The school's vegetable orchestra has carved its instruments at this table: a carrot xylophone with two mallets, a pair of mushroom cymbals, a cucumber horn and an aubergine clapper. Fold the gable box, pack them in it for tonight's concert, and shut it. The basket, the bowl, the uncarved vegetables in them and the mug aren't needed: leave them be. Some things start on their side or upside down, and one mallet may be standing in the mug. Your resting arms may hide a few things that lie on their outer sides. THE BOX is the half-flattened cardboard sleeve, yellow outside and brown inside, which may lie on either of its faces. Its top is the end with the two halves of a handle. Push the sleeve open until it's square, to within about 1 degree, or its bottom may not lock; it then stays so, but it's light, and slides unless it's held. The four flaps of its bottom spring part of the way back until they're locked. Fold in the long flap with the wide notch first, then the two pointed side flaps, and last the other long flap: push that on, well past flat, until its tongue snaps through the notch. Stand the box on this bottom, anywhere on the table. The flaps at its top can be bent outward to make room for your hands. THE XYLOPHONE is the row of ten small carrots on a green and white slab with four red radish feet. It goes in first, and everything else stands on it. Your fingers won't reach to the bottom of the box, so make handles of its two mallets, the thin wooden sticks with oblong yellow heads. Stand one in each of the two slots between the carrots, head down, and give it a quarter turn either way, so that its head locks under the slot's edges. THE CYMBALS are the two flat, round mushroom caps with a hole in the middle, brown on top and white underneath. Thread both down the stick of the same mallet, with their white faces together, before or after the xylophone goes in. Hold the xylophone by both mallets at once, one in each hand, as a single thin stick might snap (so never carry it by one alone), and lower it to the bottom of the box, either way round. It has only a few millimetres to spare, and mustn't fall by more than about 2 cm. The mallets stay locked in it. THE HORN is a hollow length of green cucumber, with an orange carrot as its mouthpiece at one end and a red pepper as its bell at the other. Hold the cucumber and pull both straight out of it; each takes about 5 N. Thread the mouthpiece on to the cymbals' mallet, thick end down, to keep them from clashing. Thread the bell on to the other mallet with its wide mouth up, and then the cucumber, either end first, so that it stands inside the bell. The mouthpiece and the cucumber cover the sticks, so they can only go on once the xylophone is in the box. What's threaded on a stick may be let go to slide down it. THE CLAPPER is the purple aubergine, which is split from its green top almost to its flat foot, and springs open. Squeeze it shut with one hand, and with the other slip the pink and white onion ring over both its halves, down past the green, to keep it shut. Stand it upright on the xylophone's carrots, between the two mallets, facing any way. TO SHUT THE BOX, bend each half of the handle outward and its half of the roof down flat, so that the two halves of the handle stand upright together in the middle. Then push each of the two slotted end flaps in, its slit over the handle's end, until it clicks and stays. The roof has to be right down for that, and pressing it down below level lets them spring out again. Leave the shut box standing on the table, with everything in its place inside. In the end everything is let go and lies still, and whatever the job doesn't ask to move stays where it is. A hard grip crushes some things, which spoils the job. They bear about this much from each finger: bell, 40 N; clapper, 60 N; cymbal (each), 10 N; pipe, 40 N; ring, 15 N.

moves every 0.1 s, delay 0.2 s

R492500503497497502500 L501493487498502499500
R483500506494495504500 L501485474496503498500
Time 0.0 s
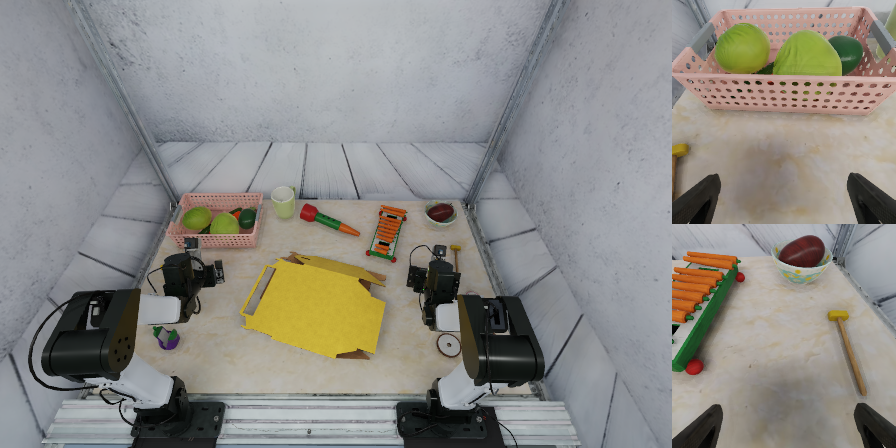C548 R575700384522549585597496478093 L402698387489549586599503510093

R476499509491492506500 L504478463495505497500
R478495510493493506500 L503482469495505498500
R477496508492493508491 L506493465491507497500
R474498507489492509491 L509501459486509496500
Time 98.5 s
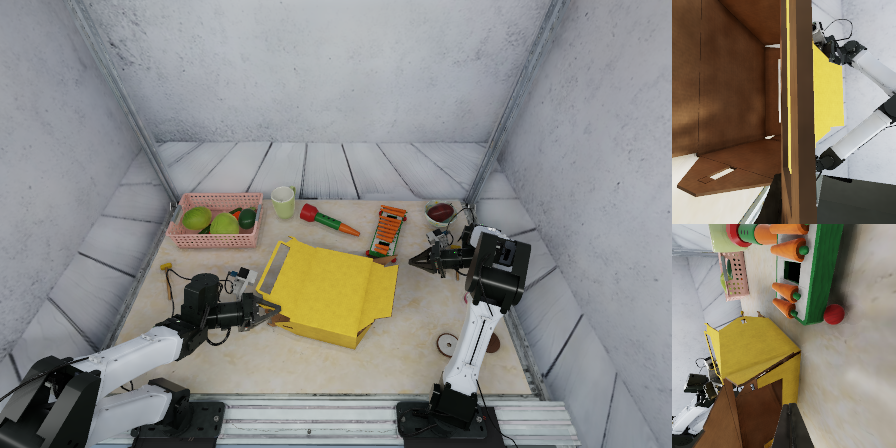C548 R557698392410538521537593492000 L467684342590534528537408491002

R491488509501501509500
R484489503500501506500
R477490503500500505500
R470491503500500504500
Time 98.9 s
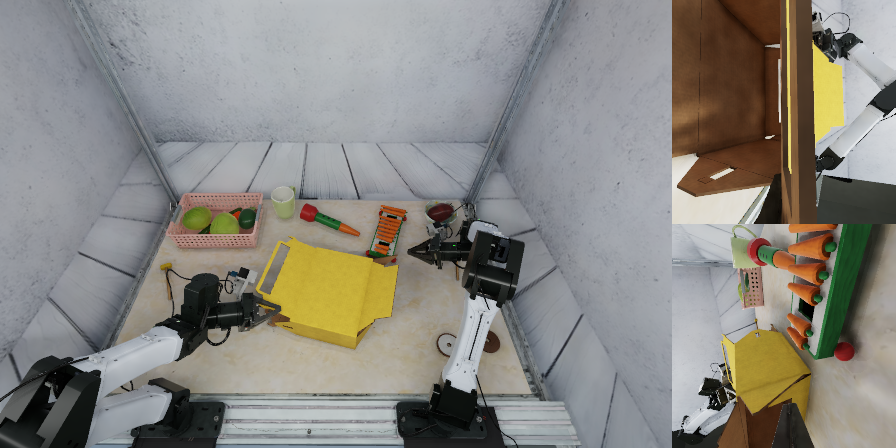C548 R556697397408531523531595494000 L467684342590534528537408491002

R468485505503500503500
R470479507505501503500 L499501502
R472477510506502503500
R481479510506502503500
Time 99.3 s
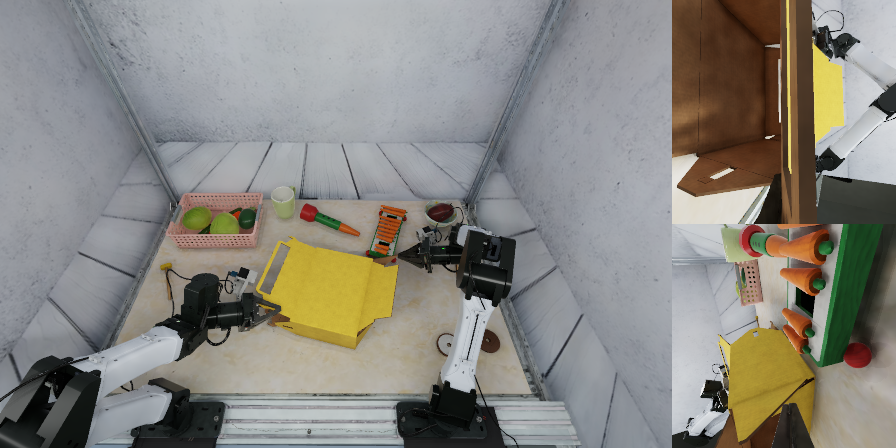C548 R547700396407531520529595489000 L467684342590534528537408491002

R489481509505501503500
R494482500505501503500
R493483489504500503500
R496484481504500503500
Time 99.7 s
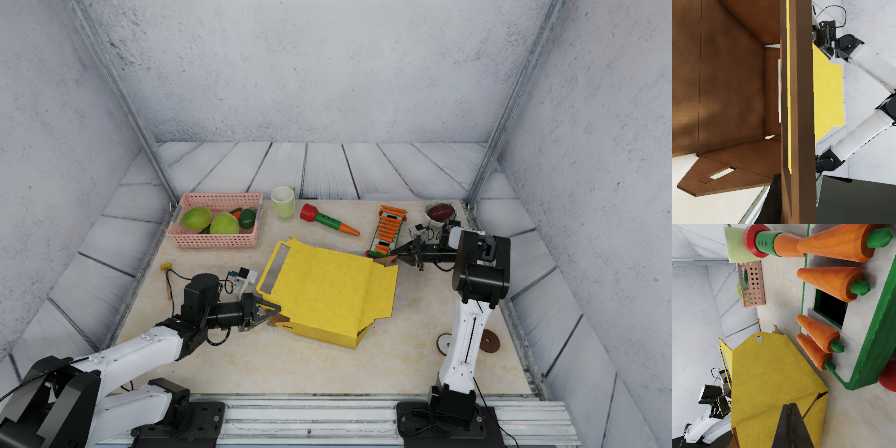C548 R543699397407531522529595490000 L467684342590534528537408491002

R500483480505501503500
R501483480507501502500
R501485479507500502500
R498485480508500502500
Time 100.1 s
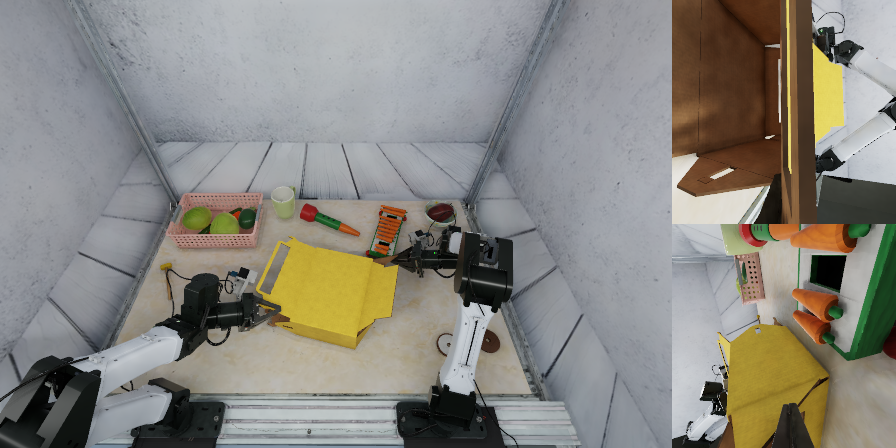C548 R543700390407531522528595487000 L467684342590534527537408491002

R494487479507499502500
R490488477507499502500 L499501502
R488487480508499502500
R484491482508499502500
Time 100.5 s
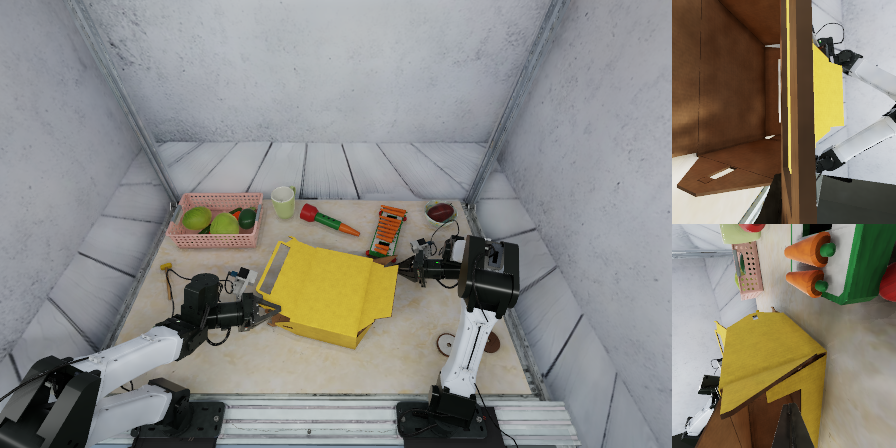C548 R542701382407530522528595487000 L467684342590534527537408491002

R481494484507499502500
R474493488507499502500
R471490492506499502500
R470487498507500502500
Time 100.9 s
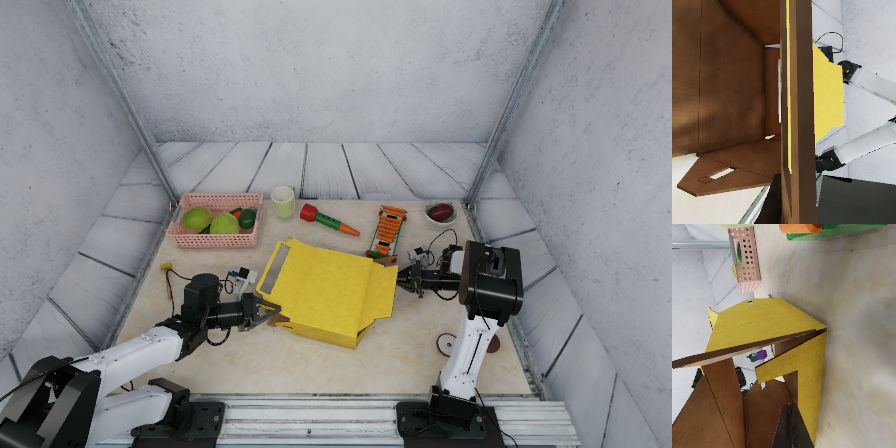C548 R537703374407531521528595487000 L467684342590534527537408491002

R471486503507501502500 L499500502
R473486507507501502500 L499500502
R475486511506501501500 L499501502
R484486513507501500500 L499501502
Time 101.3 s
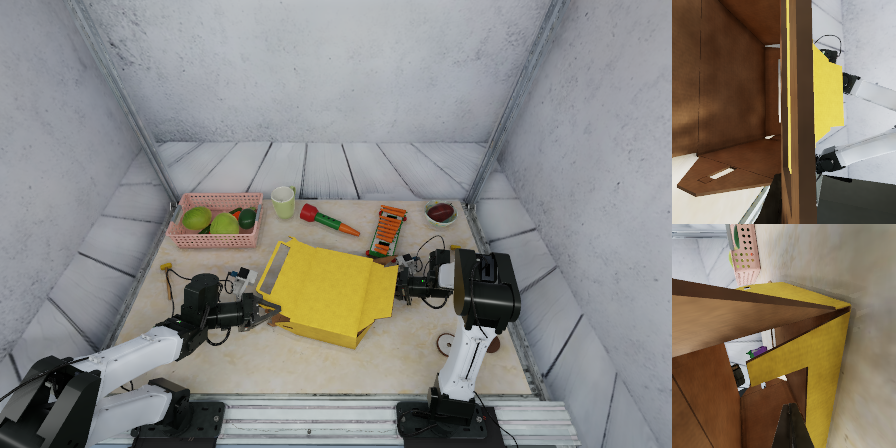C548 R528703370406529520527595488000 L467684342590534527537408491002

R491485510507501500500 L499501502
R508485506507500500500 L499501502
R524485504507500499500 L499501502
R534485503507500499500 L499501502
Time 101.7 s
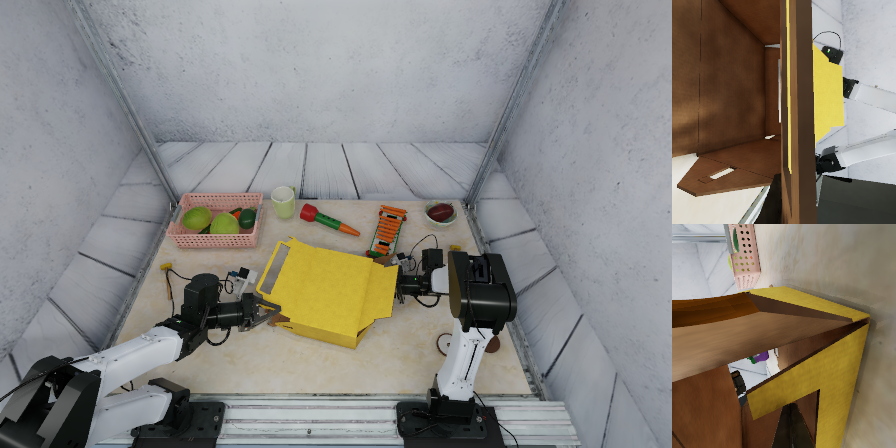C548 R525703372407530522528595486000 L467684342590534527537408491002

R539485504506498497500 L499501502
R532489499503495496500 L499501502
R525493496500494496500 L499501502
R513497490499494498500 L499501502
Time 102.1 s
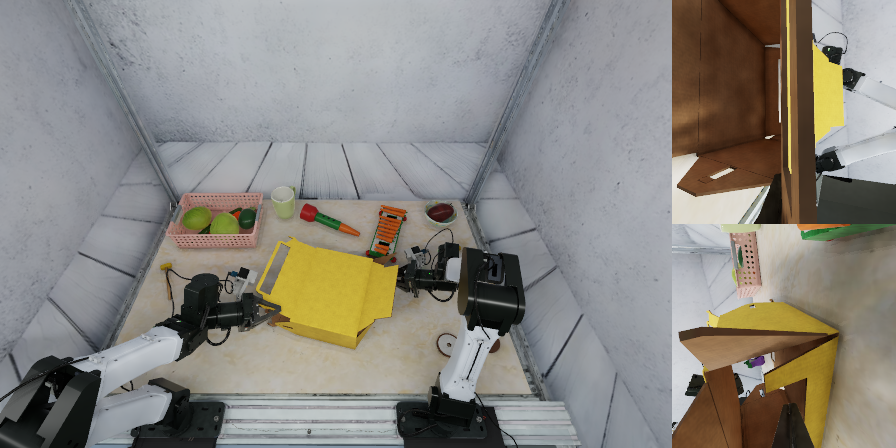C548 R539700378409533526532594492000 L467684342590534527537408491002

R507497493497494496500 L499501502
R505496498497494494500 L499501502
R507494505498495493500 L499501502
R507494505499496493500 L499501502
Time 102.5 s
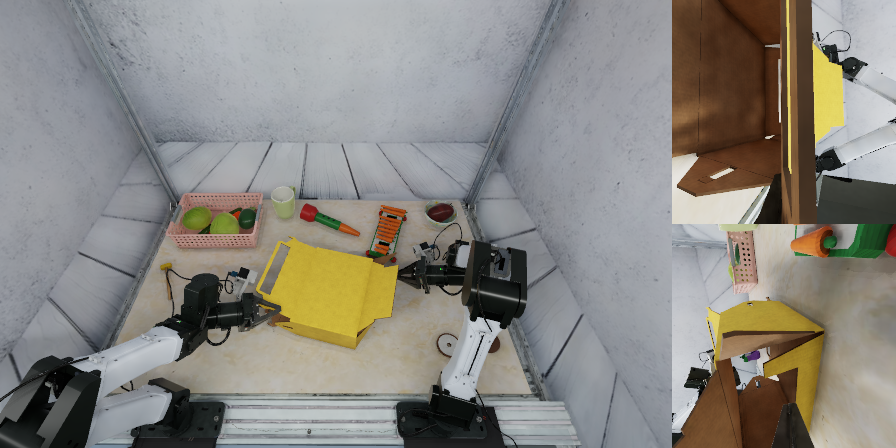C548 R544699378409537521536593492000 L467684342590534527537408491002

R506497502498497494500 L499501502
R505499501497497495500 L499501502
R505499503498497495500 L499501502
R505498504498497496500 L499501502
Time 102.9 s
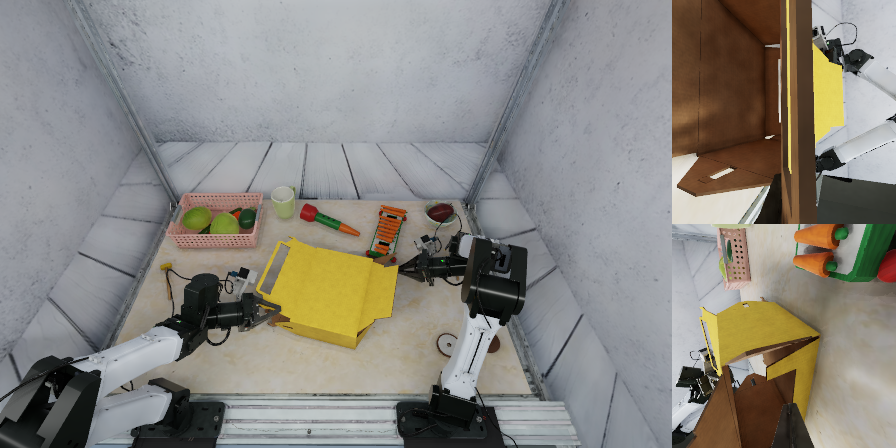C548 R546697380411543518542590493000 L467684342590534527537408491002

R505497503498498496500 L499501502
R503498501499498497500 L499501502
R502499499 L499501502
L499501502
